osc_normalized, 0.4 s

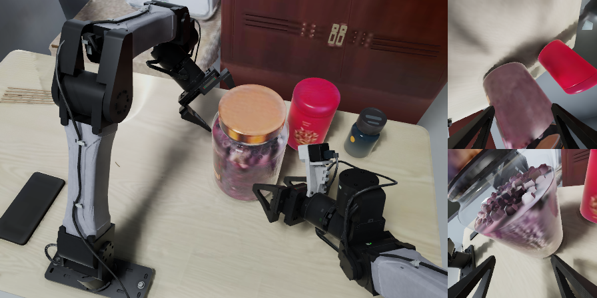R 228 -43 102, 50 78 -37, 62 -62 -48, 90. L 371 100 118, -19 -73 -65, 60 -61 51, 92. Camera -125 -28 700, 56 14 -82, 25 -97 0

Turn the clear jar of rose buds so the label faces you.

[0.005, -0.001, -0.002, -0.010, -0.003, 0.002, -0.96, -0.002, 0.002, 0.001, 0.007, -0.003, -0.005, -1.00]
